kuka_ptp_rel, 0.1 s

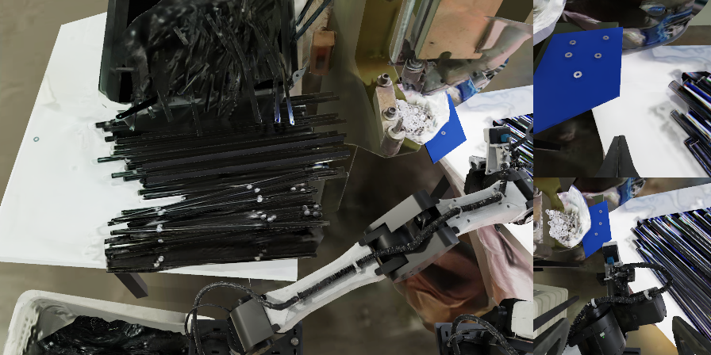R joints -12 77 98 -84 -6 -11, 273 -269 307, 45 2 -89, 2 -100 -1, 94. L joints -65 157 139 -48 -56 -62, 369 -241 53, 85 14 -51, 16 -99 0, 0. Camera -160 190 963, 47 1 -88, 1 -100 0

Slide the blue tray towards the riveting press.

L: PTP_REL {A1 0.17, A2 0.20, A3 0.30, A4 -0.23, A5 -0.03, A6 -0.06}
